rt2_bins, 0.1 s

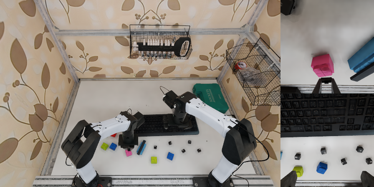R 260 -131 133, -1 0 -100, 0 -100 0, 94. L 169 123 54, -23 0 -97, 2 -100 -1, 14. Camera -123 52 905, 63 1 -78, 0 -100 -1

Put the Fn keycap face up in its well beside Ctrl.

0 128 128 128 128 128 128 0 129 128 130 128 118 128 255
